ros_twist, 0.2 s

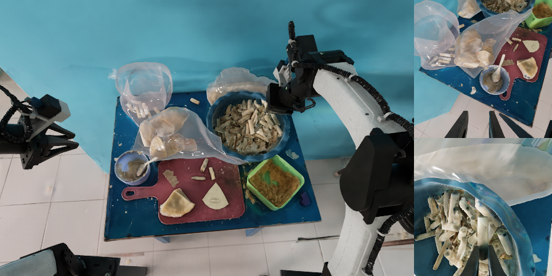R 453 -180 117, 18 27 -95, 5 -96 -27, 11. L 260 296 237, 37 -59 -72, -85 -53 0, 24. Camera 29 -20 735, 46 3 -89, 6 -100 0

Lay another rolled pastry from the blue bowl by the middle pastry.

right_twist: {linear: {x: -0.081, y: 0.073, z: 0.066}, angular: {x: -0.37, y: -0.36, z: -0.15}}
right_gripper: {position: 0.009}
left_twist: {linear: {x: 0.000, y: 0.000, z: 0.000}, angular: {x: 0.00, y: 0.00, z: 0.00}}
left_gripper: {position: 0.024}
